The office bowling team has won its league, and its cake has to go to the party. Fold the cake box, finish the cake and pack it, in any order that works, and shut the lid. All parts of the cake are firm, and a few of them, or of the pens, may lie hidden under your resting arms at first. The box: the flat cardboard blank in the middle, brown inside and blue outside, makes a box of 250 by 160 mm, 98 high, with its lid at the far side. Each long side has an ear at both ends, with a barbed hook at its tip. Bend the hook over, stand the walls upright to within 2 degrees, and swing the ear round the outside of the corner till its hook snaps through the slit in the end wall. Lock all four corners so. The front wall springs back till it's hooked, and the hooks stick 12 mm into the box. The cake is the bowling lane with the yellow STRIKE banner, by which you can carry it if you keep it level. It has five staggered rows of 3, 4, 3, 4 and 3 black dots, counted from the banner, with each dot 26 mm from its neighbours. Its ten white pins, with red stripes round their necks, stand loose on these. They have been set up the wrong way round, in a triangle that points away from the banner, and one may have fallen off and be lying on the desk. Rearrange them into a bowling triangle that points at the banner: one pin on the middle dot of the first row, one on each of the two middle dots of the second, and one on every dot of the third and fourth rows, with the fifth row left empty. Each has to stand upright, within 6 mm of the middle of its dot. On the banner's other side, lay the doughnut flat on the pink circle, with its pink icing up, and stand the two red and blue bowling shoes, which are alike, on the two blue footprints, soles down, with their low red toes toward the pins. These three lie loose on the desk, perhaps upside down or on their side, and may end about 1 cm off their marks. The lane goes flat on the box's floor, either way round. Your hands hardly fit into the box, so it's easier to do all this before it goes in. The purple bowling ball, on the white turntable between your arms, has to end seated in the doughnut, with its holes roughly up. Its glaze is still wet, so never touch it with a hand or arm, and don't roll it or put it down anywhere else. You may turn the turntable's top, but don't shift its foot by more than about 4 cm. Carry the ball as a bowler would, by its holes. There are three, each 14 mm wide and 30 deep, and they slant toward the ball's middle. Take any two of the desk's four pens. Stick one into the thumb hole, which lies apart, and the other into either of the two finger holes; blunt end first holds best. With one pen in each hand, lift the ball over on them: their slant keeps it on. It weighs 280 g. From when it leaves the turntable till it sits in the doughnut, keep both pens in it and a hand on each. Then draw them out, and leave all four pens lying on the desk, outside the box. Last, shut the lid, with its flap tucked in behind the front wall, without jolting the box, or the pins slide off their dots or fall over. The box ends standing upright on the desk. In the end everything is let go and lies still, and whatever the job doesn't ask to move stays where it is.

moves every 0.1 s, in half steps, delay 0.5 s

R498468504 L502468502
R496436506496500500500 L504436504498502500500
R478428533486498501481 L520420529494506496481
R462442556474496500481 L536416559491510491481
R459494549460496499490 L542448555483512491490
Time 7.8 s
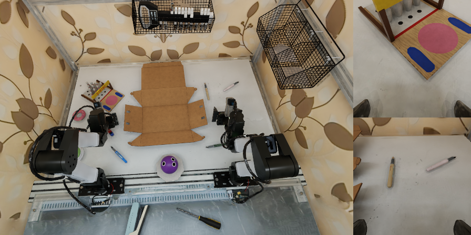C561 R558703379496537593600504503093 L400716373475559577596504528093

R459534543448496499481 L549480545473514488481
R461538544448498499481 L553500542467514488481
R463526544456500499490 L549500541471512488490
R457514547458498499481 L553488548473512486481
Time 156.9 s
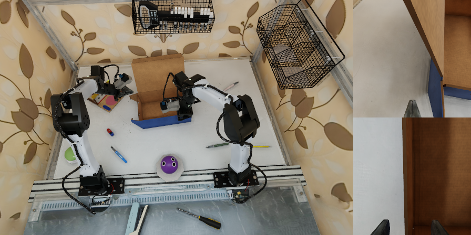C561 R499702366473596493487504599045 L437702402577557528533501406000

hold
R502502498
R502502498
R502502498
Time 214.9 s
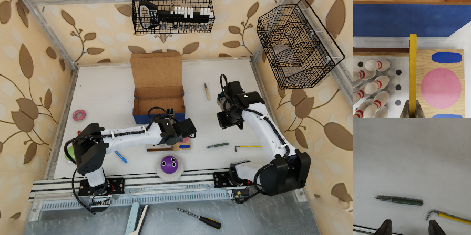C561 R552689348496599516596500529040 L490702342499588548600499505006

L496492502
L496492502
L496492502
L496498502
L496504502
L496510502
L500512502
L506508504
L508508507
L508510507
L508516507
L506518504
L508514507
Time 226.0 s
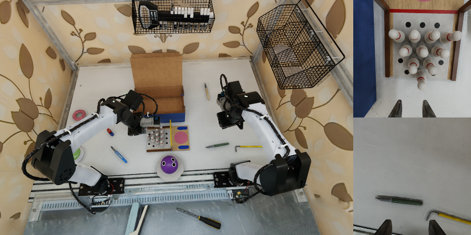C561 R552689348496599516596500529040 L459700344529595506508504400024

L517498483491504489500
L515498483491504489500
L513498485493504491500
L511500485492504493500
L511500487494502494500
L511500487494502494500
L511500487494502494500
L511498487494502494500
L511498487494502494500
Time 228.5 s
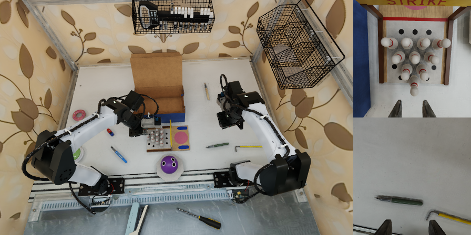C561 R552689348496599516596500529040 L461700342533594503506501400024

L503514508
L504516506
L504516506
L504516506
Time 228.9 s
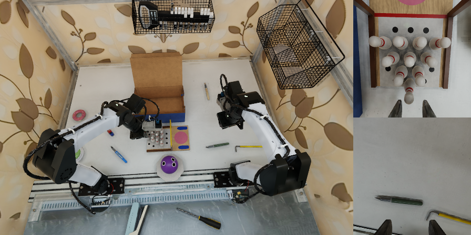C561 R552689348496599516596500529040 L461704340533595501506499400024

L504510506
L504506506
L504504504
L502504504
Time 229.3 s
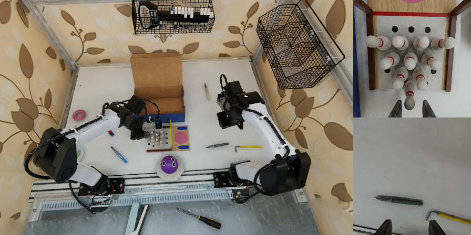C561 R552689348496599516596500529040 L461706341533594502506499400024

L502504504
L502504504
L502504502
L502504502
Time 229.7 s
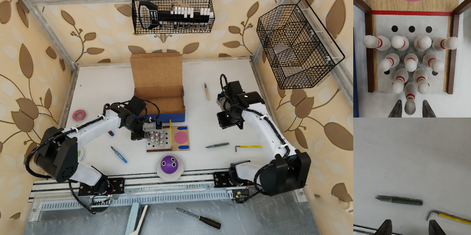C561 R552689348496599516596500529040 L461707341533594502506500400024

L502504502
L502504502
L502504502
L502504502
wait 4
L500500500500500500483
L498500500500500500483
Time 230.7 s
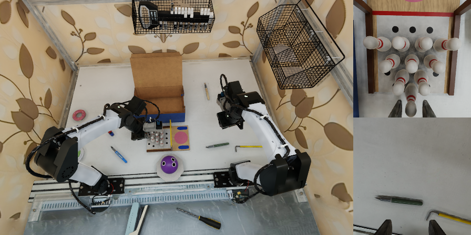C561 R552689348496599516596500529040 L462708341533594502506500400024

L498500500500500500492
hold
hold
hold
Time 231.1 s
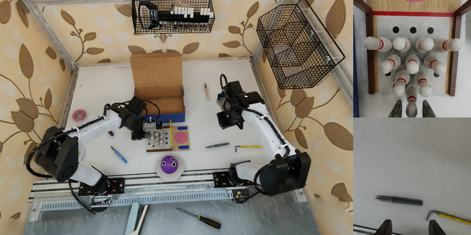C561 R552689348496599516596500529040 L462708341533594502506500400019

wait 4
L500474498
L500448498
L500424498
L502400504
L504390504504500496490
L500394498
L526420494500500500504
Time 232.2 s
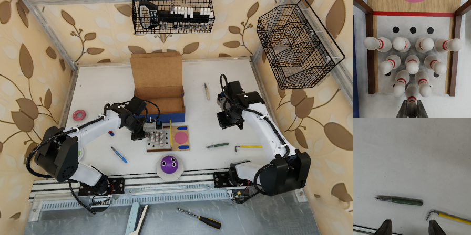C561 R552689348496599516596500529040 L461708341533594502506499400011

L553442493
L565460494
L572476503498498502490
L574484509498494502490
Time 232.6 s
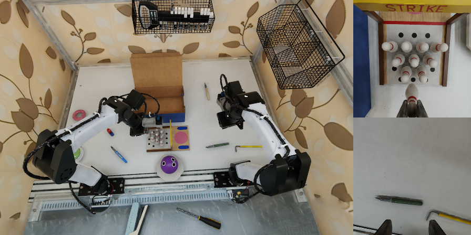C561 R552689348496599516596500529040 L462697342533594502506500400011

L583484512502494500504
L559482512504494500500
L541502515504492498500
L527518518506492496490
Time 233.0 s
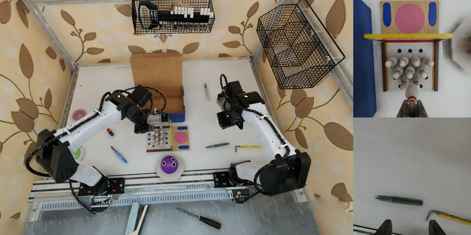C561 R552689348496599516596500529040 L471689341535594500503499400011

L523524520506494496490
L517534515504496498504
L513532511
L511528509
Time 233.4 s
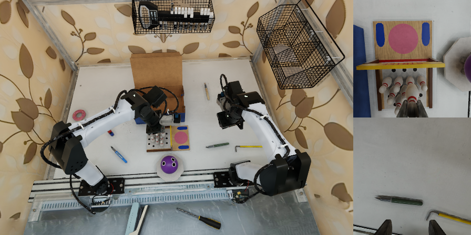C561 R552689348496599516596500529040 L482690339534594496502495400011

L511522509504498496490
L511518509
L511514509504500496504
L507510513506498500500
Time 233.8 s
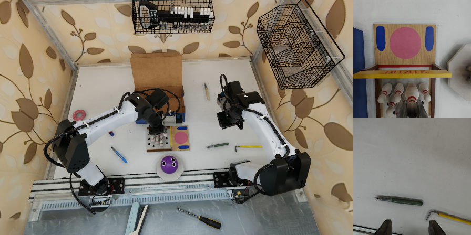C561 R552689348496599516596500529040 L484694340535594497504495400011

L501506518508498503500
L497504520510496505490
L497502518510496507490
L497502516510498507504
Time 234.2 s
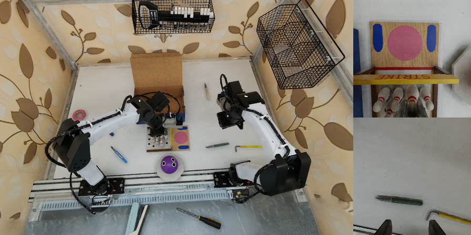C561 R552689348496599516596500529040 L484698340535593497505495400011

L497500514508498505500
L499500512506498502500
L501500510506498502490
L501498510506498502490
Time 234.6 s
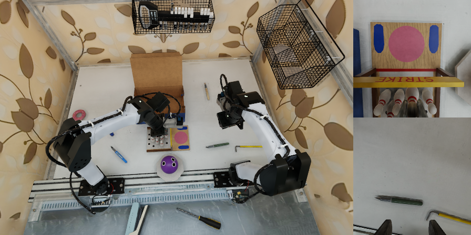C561 R552689348496599516596500529040 L485699341536593499505497400011

L499500510506498502504
L499500510506498502500
L499500510506498502500
L501498510506498502490
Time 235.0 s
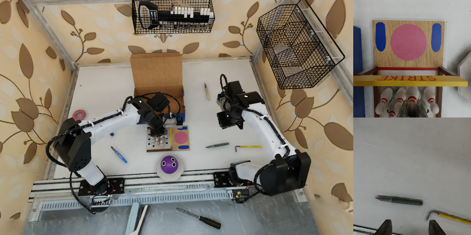C561 R552689348496599516596500529040 L484700341535594500505498400011

L501498510506498502490
L501498510506498502504
L501498508
L501498508
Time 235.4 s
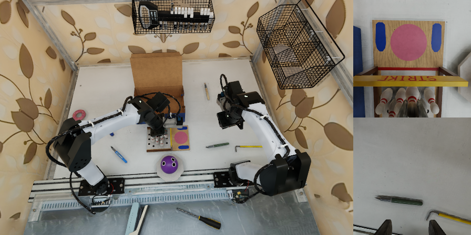C561 R552689348496599516596500529040 L484700341535594500505498400011

L502498506504500502490
L502498506
L502498506504498502504
L502498506
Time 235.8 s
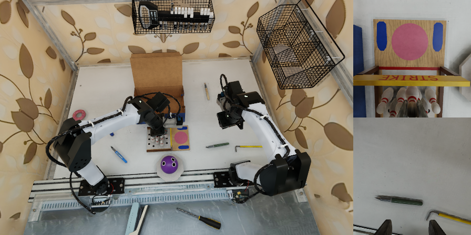C561 R552689348496599516596500529040 L484700342534594500506498400011

L502498506
L502498506504500500490
L502498506
L502496506502500500504
